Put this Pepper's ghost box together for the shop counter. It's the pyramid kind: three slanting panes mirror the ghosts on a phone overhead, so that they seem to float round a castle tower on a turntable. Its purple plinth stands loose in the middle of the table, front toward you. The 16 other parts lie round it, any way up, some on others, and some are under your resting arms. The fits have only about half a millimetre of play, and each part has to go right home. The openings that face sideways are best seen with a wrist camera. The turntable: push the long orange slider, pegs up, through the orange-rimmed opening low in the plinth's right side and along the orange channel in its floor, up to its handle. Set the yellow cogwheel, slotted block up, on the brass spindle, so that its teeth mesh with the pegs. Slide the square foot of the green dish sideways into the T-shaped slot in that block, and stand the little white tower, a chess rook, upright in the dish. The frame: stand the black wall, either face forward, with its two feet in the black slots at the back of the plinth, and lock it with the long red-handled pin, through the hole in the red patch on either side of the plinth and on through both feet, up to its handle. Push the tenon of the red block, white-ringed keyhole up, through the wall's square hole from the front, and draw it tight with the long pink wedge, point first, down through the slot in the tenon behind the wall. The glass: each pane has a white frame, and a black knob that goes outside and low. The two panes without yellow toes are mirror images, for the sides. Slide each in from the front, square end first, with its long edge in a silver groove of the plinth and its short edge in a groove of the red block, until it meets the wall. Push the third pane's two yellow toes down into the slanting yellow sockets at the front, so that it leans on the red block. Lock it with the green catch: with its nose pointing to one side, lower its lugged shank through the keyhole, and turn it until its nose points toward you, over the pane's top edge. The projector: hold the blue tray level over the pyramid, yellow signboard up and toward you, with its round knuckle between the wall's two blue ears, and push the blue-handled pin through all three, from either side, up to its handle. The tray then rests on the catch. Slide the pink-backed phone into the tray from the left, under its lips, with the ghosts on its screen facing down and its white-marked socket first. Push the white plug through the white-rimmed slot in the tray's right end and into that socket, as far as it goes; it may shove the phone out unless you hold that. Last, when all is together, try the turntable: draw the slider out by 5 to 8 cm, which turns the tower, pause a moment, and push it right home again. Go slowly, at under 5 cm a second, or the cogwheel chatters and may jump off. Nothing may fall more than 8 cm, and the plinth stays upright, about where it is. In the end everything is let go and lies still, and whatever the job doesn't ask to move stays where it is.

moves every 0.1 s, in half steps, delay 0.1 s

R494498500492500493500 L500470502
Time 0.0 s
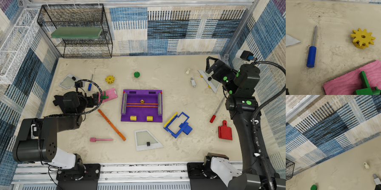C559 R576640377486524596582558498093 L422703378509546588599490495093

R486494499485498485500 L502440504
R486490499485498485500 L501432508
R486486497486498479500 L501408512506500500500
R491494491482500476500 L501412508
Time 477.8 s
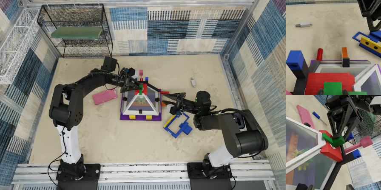C559 R522687359411513544517420558033 L495688378593538496495500400018

L500500500498500500508
L502490500
L504486500502502494500
L504486500502502494500
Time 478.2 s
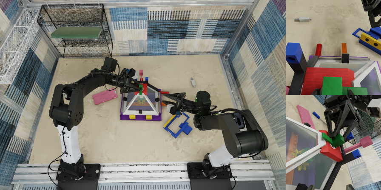C559 R522687359411513544517420558033 L494690378591541496497498400027

R494502506490502501500 L502468502505504492500
R485504511478504504500 L498450504507504492500
R478506518463508507500 L492432503507504492500
R474506526453510508500 L484424499504502494500
R474510526447514508500 L472420500504500502500
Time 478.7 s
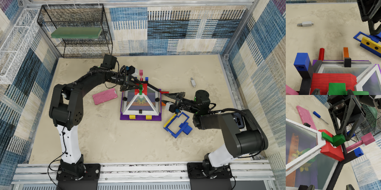C559 R521687360411515544520426564033 L494685380592539496496500400027

R474516524441516507500 L463412505505498508500
R474520520439518505500 L451420514510496521500
R475518518437518505500 L440444517511494533500
R477514516439520505500 L429474510509494545500
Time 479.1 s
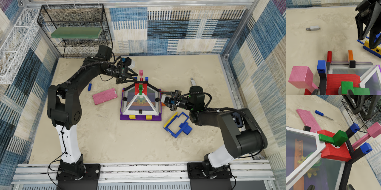C559 R517688364413523544526445579033 L489673384590543500498504400027

R477514512439520505500 L423498504504494550500
R477512508440522503500 L442522493497496540500
R475510506442522501500 L461534485492498527500
R478506502444524502500 L479532482489500517500
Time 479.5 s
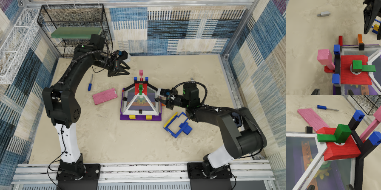C559 R513690366417533544534469589033 L481668387581558507500512401027

R480504500444526502500 L489522489493502511500
R480502496444526500500 L492516493495502508500
R480500494446528500500 L494510496
R483498491448528498500 L496504496
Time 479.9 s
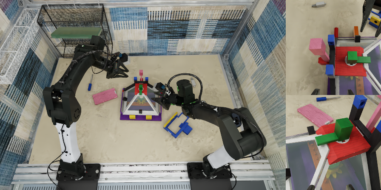C559 R509692366421545542544493590033 L479671386578562504499508400027

R485498487448530496500
R487496485448532496500
R489494481450532494500
R492492477450534492500
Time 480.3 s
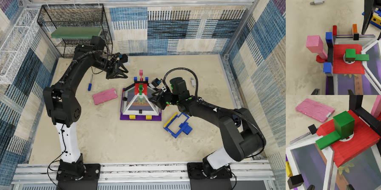C559 R506693365427556539555514582033 L478671385577563504498508400027

R496490474452536492500
R498488470453536490500
R503486468455538488500
R505484464457540487500
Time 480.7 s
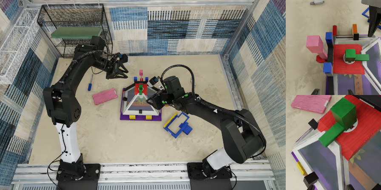C559 R504693361435568535568529568033 L478671385577563504498508400027

R509482461459540487500
R513484457459542485500
R518484455461544483500
R520492455464546479500
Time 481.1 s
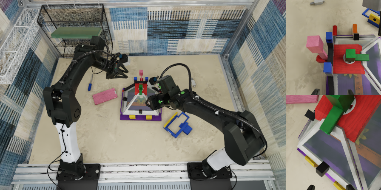C559 R504692357445577531578536550033 L478671385577563504498508400027

R522502456466546477500
R525516458470548476500
R525528462472550476500
R527538462474550472500
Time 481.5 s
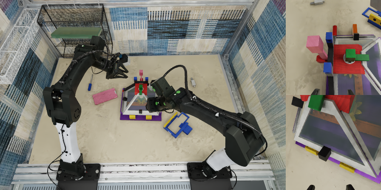C559 R505693349459587526590535525033 L478671385577563504498508400027

R527542466476552470500
R529540468482552469500
R531536468486554469500
R535530469491554467500
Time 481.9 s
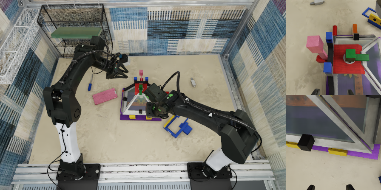C559 R507699344473594523596527503033 L478671385577563504498508400027

R536526471495554465500
R538522473501554464500
R542520473505554462500
R546514474511552463500
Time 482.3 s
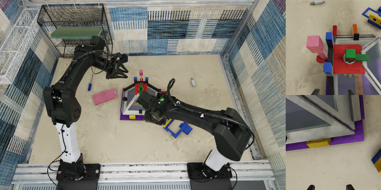C559 R510704338494597522596512476033 L478671385577563504498508400027

R548508476515552461500
R550502478521550462500
R548498482525548464500
R543494489522536470500
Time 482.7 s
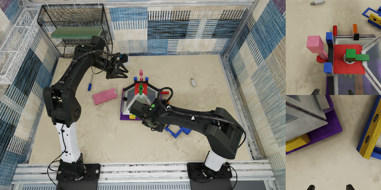C559 R514707333512596526589501455033 L479671385578563504498508400027

R543488493524532472500
R540484497526528472500
R537484495526526472500
R537482493530524472500
